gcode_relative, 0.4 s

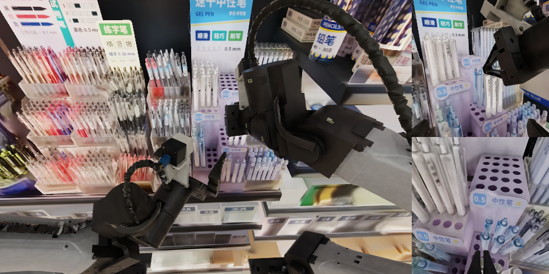R 288 -96 274, 89 16 -43, 17 -98 0, 5. L 189 -12 249, 83 -52 20, -53 -85 -2, 93. Camera -84 -1 544, 72 -5 -69, -4 -100 2

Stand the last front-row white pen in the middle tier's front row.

T1 G91 G1 X0.7 Y0.0 Z-0.9 A0.2 B-0.1 C0.2 S20.0
